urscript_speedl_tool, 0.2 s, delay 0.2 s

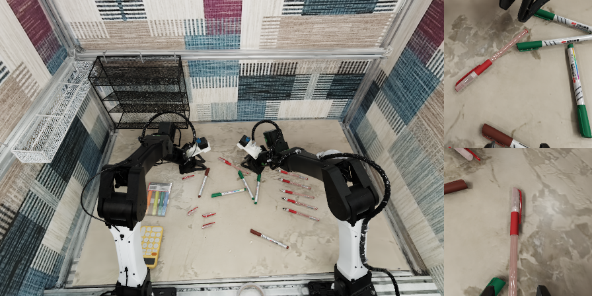R 85 810 582, -63 68 38, 53 1 85, 30. L -88 773 545, 73 67 15, 20 0 -98, 31. Camera 880, -1 78 63, 100 1 0

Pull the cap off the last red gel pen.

speedl(in_tool([0.013, -0.004, 0.102, -0.01, 0.00, 0.03]), a=5) # right
rq_move(172) # right
speedl(in_tool([0.000, 0.000, 0.000, 0.00, 0.00, 0.00]), a=5) # left
rq_move(169) # left
